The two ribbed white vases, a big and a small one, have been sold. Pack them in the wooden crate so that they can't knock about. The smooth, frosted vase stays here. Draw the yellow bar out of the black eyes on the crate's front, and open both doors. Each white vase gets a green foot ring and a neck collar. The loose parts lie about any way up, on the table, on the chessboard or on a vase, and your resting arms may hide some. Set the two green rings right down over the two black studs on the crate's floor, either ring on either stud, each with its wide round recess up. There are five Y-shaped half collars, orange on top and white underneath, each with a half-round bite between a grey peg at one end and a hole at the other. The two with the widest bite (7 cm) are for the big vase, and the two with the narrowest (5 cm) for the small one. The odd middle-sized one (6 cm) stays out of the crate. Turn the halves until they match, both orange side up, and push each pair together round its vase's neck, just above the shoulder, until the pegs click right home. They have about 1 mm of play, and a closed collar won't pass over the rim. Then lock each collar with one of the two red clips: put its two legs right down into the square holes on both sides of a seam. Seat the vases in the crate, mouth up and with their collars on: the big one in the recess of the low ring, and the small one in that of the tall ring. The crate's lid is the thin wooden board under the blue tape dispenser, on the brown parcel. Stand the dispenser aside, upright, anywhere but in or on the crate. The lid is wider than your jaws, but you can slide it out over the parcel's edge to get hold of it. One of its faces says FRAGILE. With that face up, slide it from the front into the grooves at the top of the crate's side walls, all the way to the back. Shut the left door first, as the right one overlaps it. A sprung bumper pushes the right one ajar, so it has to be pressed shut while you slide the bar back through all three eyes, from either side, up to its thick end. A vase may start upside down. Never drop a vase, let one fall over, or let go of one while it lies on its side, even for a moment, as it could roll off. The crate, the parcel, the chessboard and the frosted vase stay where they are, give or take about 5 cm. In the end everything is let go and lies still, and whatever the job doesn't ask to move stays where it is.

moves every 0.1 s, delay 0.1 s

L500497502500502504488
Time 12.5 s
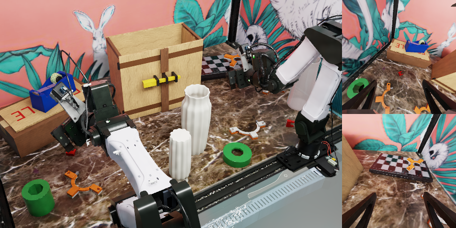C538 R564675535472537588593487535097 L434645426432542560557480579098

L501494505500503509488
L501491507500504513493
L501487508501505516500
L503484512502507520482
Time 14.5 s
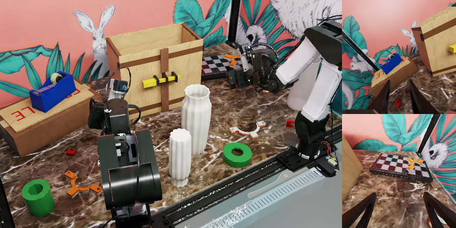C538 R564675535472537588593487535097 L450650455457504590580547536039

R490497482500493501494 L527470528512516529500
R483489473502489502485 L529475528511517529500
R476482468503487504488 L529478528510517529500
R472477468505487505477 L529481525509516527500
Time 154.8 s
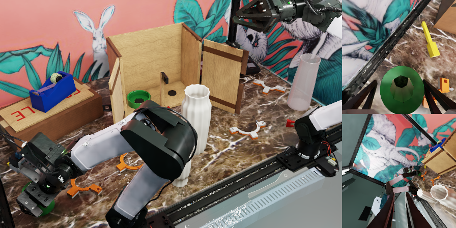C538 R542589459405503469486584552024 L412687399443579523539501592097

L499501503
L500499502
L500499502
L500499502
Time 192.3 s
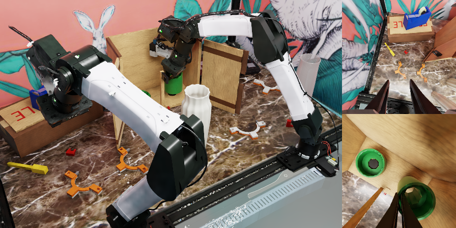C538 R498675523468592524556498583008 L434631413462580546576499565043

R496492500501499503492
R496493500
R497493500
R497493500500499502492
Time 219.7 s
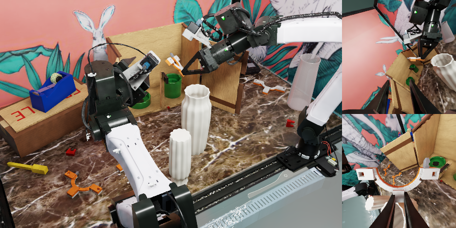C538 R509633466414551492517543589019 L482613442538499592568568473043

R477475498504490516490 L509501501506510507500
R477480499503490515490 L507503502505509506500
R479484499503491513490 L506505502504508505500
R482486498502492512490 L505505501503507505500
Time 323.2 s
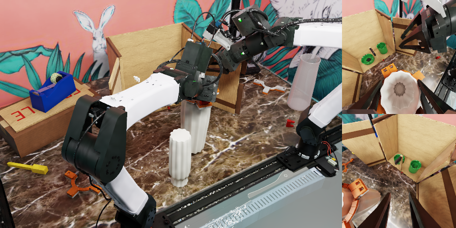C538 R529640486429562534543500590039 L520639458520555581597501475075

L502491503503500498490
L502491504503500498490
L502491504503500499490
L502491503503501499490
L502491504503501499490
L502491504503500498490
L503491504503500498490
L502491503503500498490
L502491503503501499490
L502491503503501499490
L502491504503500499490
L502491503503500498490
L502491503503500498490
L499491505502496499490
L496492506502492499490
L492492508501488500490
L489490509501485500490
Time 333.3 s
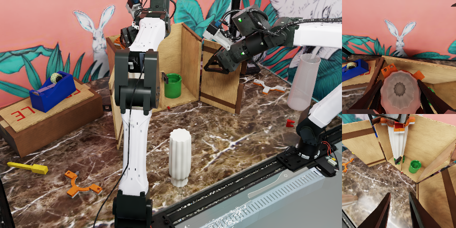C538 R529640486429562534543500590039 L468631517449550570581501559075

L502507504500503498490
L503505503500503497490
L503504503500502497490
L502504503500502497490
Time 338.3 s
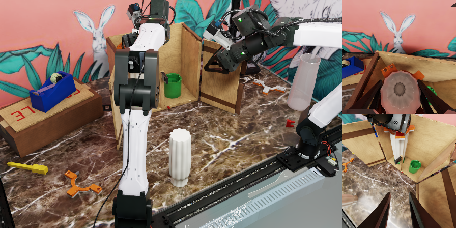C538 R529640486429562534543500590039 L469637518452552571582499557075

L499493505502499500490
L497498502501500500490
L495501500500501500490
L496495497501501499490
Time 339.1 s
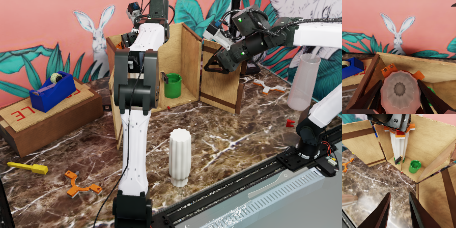C538 R529640486429562534543500590039 L469636518452552571582499557075

L501488496504500499490
L498489496504500500490
L498489496503500500490
L498486496504500499490
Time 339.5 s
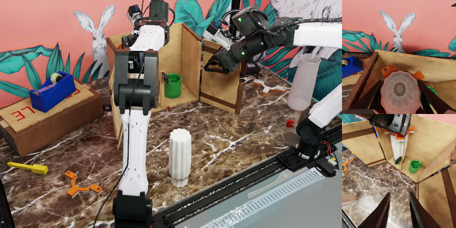C538 R529640486429562534543500590039 L469639518452552571582499557075

L498485496504501499490
L498488496503501500490
L498489497
L498491498502500500490
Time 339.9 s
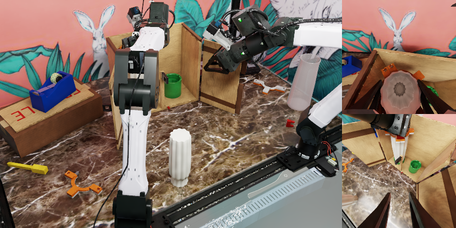C538 R529640486429562534543500590039 L469640518452552571583499556075

L498494498501500501490
L498497498
L499497498
L498497498
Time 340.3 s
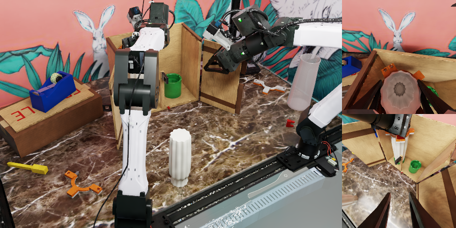C538 R529640486429562534543500590039 L469640518452551571583499556075

L498497497
L498496497
L498497497
L498497497
L498496497
L498497497
L498496497
L498496497
L498496497
L498496497
L498497497
L498496497
L498497498
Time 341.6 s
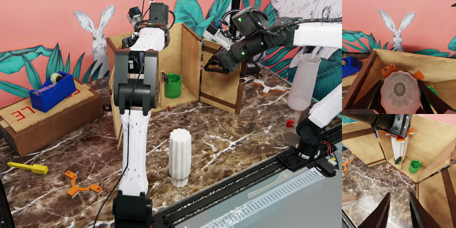C538 R529640486429562534543500590039 L469640518452551572583499556075

L499497498
L499497498
L498497498
L499496498
L498497498
L498498498
L498498497499499501514
L498499496499498501513
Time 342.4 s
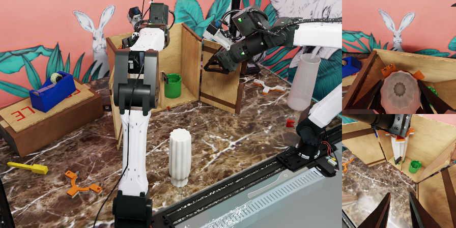C538 R529640486429562534543500590039 L469640518452551572583499556075

L500491489499498501510
L503483481498497501500
L506473476499497500500
L509465473500497499500
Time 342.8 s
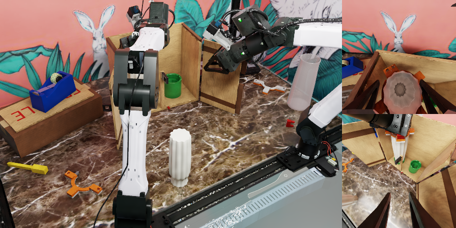C538 R529640486429562534543500590039 L468638517451550571582499557086

L514462472
L516462472
L513469474499499500500
L511476477
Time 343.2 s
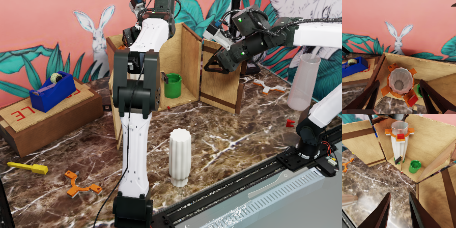C538 R529640486429562534543500590039 L473626511451548573581496558086

L505492484496499501500
L502502491496500501500
L500508494495500502500
L500511495494500502500
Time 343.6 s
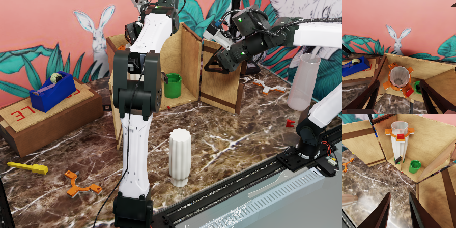C538 R529640486429562534543500590039 L475622509451548573581495558086

L500512496495501502500
L500514497494501502500
L500515498494501502500
L501509498495501502500
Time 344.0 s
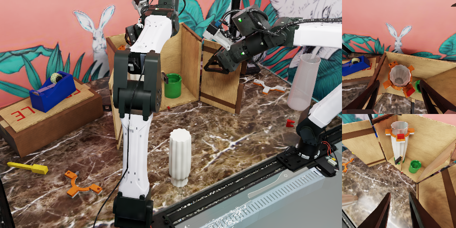C538 R529640486429562534543500590039 L475624509451549572582497558086

L501508498496501501500
L501508498496501501500
L501508498496501501500
L502508498495501501500
L502509498495501501500
L502508498496501501500
L501508498496501501500
L501508498496501501500
L501508498496501501500
L501509498496501501500
L501508498496501501500
L501508498496501501500
L501506498496501501500
L501506498496501501500
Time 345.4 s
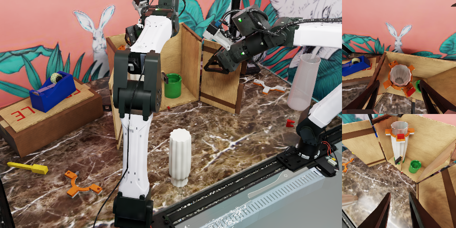C538 R529640486429562534543500590039 L475625509451549572582498557086

L501506498496501501500
L501506498496500501500
L501506498497500500500
L500505499
L500504500
L500504500
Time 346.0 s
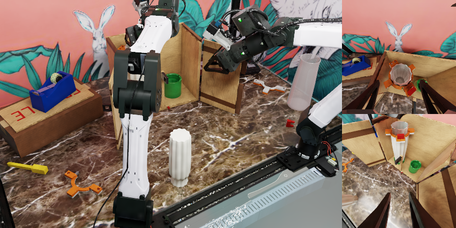C538 R529640486429562534543500590039 L475625508451550571582499557086

L501504500
L501504500
L501504500
L500504500
L500504500
L500504500
L501504500
L500504500
R498496492500497505506 L497499489496500497500
R497492485500494510506 L493495478494499494500
R495496473500492513514 L489496465493499493500
R491500464500490513511 L484492456494499493500
R490501471499491510506 L485490461497498494500
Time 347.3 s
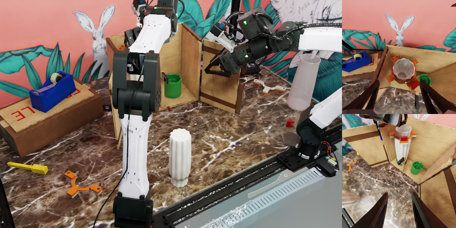C538 R530640482424557532539501592052 L474627503453556568582501557086

R488502473499492509516 L486494461496499495500
R487502472500492510516 L487502462495499496500
R487505463501490510509 L484509457493500496500
R487505460501489509514 L482506454493500497500
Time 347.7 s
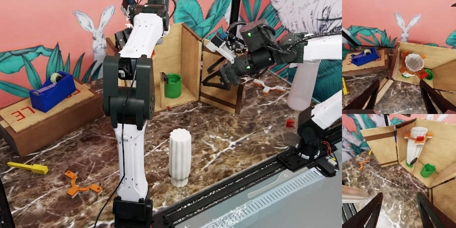C538 R527643471417551522528504596071 L469624491454560565581499558086

R487503461501489509514 L482501453495501497500
R487503462501489509507 L483500453494502498500
R490500475501493508500 L489502467495502498500
R492505476502493506500 L490504469495502498500
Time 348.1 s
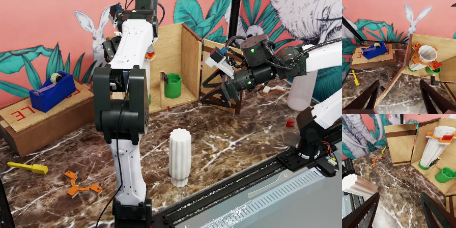C538 R524647457412547510513505599084 L463624477455564563581500559086

R492509474503492505500 L490508467494502498500
R493517465503489503500 L487511459493502498500
R494515473503491502500 L489505466495501498500
R494515473503491501500 L490503465496502497500
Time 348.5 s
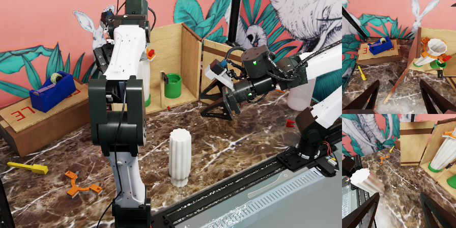C538 R522651447411545501503503600084 L459625467456567560581501559086

R495515471502490502500 L490506463495502497500
R495519464502488501500 L487511457493502497500
R494517465502489500500 L487509454493503497500
R490509467501490501500 L488508454494504496500
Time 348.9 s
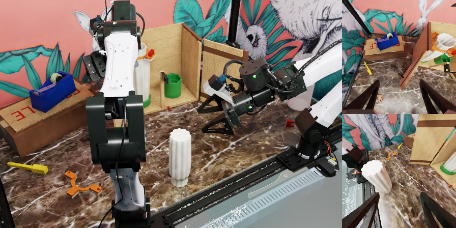C538 R522658436412547490489502599084 L453626454457569558580500559086

R488502472501492502500 L490510457494504496500
R490502478501494501500 L491511457493505496500
R491501481501495501500 L492512458493506496500
R492499484501496501500 L493512459493506495500
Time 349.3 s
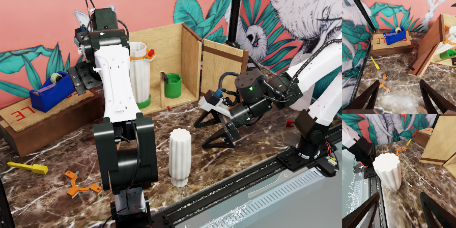C538 R520663429415550484482501598084 L448626441458572556580500560086

R492495489501497502500 L493512459494505495500
R493492494501499503500 L493511460494505495500
R493490497500499504500 L493512462495504495500
R494490497500500504500 L499510476496505496500
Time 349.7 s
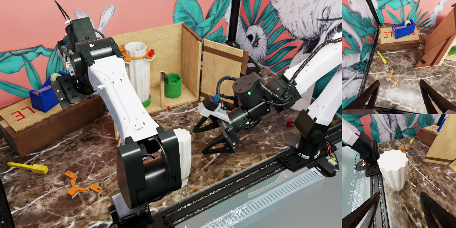C538 R520664426416551482479501598084 L441627427459575552579500562086

R494491497500499503500 L500510481496505496500
R494492497 L499509485497504496500
R495492497 L494509482497501496500
R495492497 L496507485498502496500
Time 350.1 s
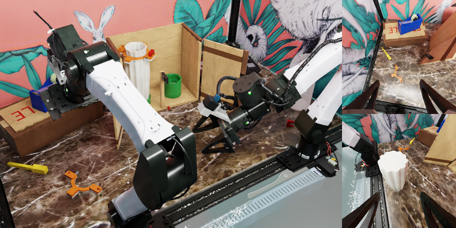C538 R520664426416551482479501598084 L438629420459577549578501563086

R495492497 L500506490498503497500
R495492497 L501505493499503497500
R495492497 L501505495499502497500
R495493498 L499504495499500498500
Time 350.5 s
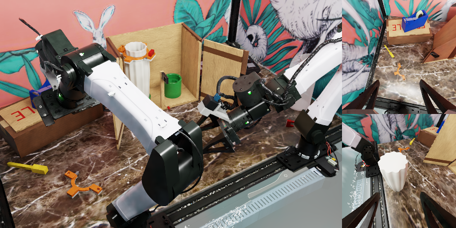C538 R519663426415550482479501598084 L436630416460579547577501564086

R497496498 L498504495
R498499499 L497504495499500498500
R499499499 L497504495499499498500
L500504498
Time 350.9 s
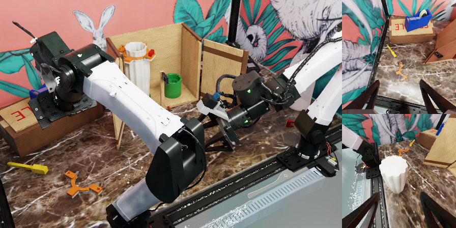C538 R518662426415549481479500598084 L434630413458579545575502566086

L502504500500501497500
L502504501500501497500
L502504501500501497500
L503503501500501497500
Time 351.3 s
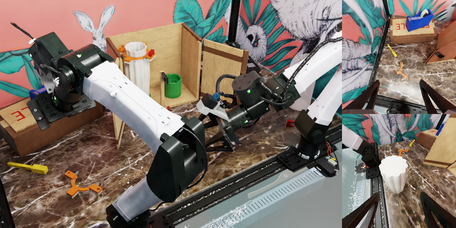C538 R518662426415549481479500598084 L433630413458579545575502566086

L503503501
L503503501
L503503501
L503503501
L502503501
L502503501
L502503501
L503503501
R493499496499501502500 L503502501
R486499492498502505500 L503503501
R482502490498502504500 L503503501
R481503492498502504500 L503502501
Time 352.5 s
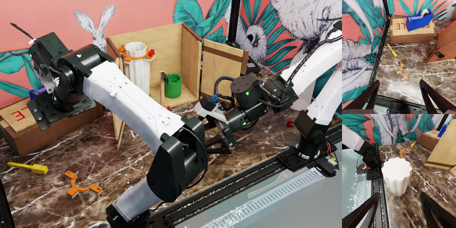C538 R516663423415548480478500597084 L433630413458579545575502566086

R482501496497502503500 L502503502
R483501498497502503500 L502503502
R485502499497502502500 L503502501
R487503500497501501500 L503502501
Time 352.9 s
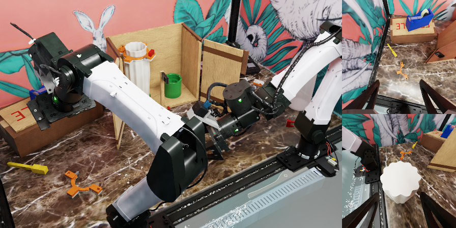C538 R511665421414547480478500597084 L433630413458579545575502566086

R490502501497501500500 L503502501
R492501502497501500500 L502502502
R494501501 L502502502
R494502502 L503502501
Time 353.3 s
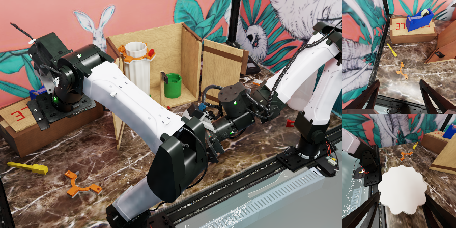C538 R508666420414546479477501597084 L433630413458579545575502566086

R494504502 L503502501
R494504502 L503502501
R495504503 L502503502
R496502503500502500500 L502503502
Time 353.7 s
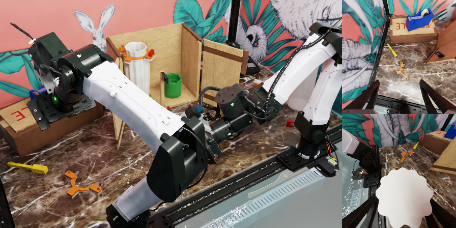C538 R507667419414546479477501597084 L433630413458579545575502566086

R498500504501502500500 L502503502
R498499504 L503502501
R499500505 L503502501
R500502506 L502502501
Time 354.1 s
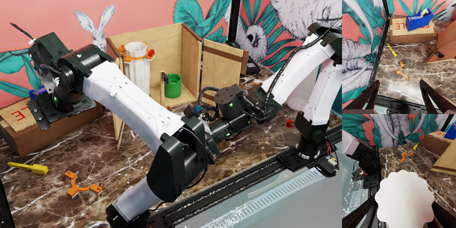C538 R506667419414546479477501597084 L434630413458579545575502566086

R500503506 L502502501
R500503506 L502502501
R500503506 L502502501
R500503506 L502502501
R500503506 L502502501
R500503505 L502502501
R501503503 L502502501
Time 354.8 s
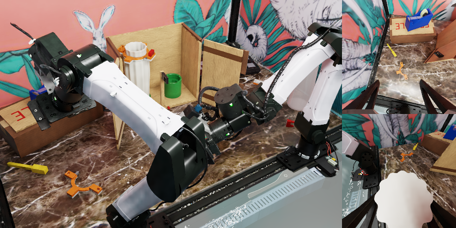C538 R506667419413546480477501597084 L434630413459579545575502566086

R501502502 L502501500
R501502502
R501503502
R501503501
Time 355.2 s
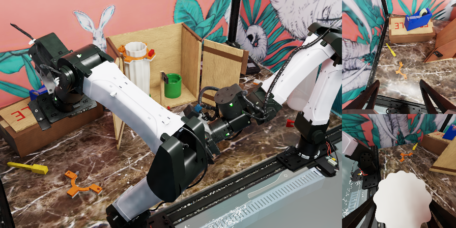C538 R506667419413546480478500598084 L434630413460579546576501565086

R501502501
R501502502
R501503501
R501503501
R501502501
R502504502501500498460
R503506502501500498460
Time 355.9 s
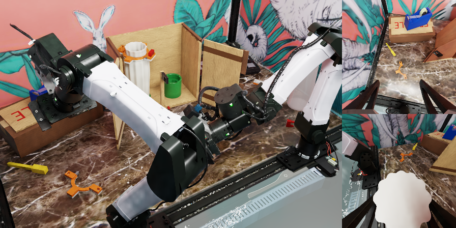C538 R506667420413546480478500598075 L434631413460580546576500565086

R506502503501500496475
R508498503501500495485
R507485503501500496485
R506474503501500498485
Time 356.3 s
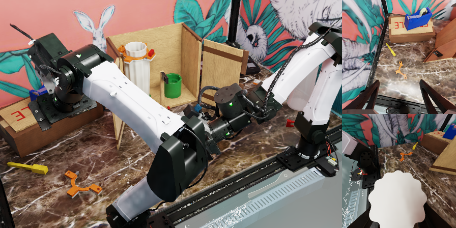C538 R506667420414547481478500598057 L434631413460580546576500565086

R502465502500500501490
R500462501499500503490
R499477501
R499492501
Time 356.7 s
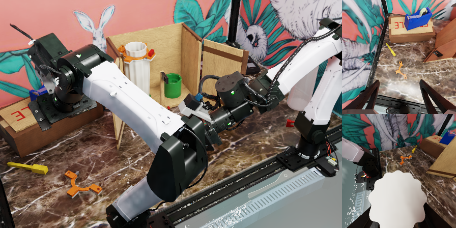C538 R506657420414546480478500597057 L434631413460580546576500565086

hold
hold
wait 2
R502495501495501501490
R505490501491501502490
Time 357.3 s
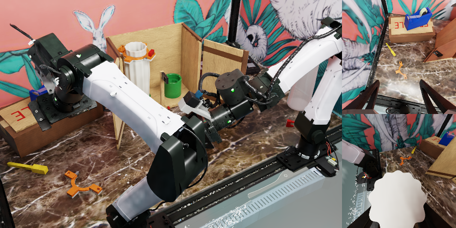C538 R506657420414547481478500598057 L434631413460580546576500565086

R507486501487501503490
R509483501484501504490
R511476504480502506490
R511470508476502508490
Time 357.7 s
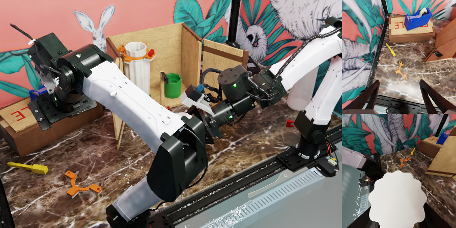C538 R507653422412543479481509598057 L434630413460579546576500565086

R509464513474503509490
R507461516472503510490
R505461518472503511490
R504463519472502511490
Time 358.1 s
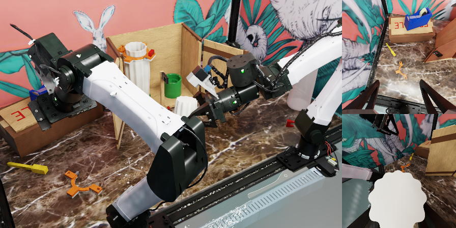C538 R508643428408531477486529595057 L434630413460579546576500565086

R503465521472502511490
R502463522472502511490
R500468518475501510490 L503498502505502500500
R499472513479499509490 L506496504509503500500
